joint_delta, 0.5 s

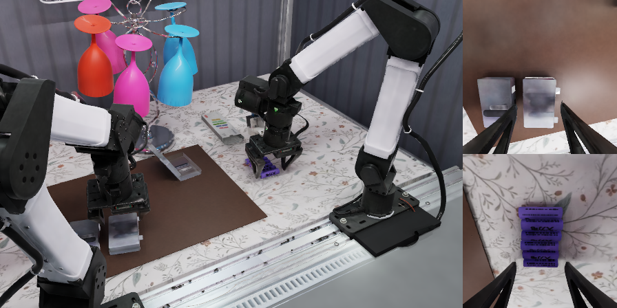R joints 31 85 42 -39 6 34, 222 -189 22, 16 -1 -99, -6 -100 0, 70. L joints -39 71 35 -39 -7 -22, 195 175 48, 30 -8 -95, -27 -96 0, 64. Camera -498 322 621, 74 -42 -54, -49 -87 0

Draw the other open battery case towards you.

R500500500500500500499 L282611535731167191492
